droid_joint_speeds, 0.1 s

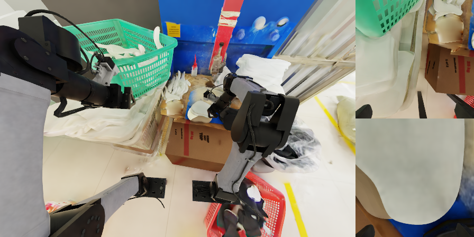R joints -9 120 96 -61 -8 -56, 419 -204 54, 9 15 -99, 74 -67 -3, 91. L joints 13 76 100 -84 7 12, 274 218 311, 49 0 -87, 0 -100 0, 92. Camera 47 -17 583, 51 7 -86, 6 -100 -4

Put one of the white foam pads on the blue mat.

[-0.01, 0.01, 0.00, -0.01, 0.00, 0.00, 0.01, 0.00, 0.00, 0.00, 0.00, 0.00, 0.00, 0.00]
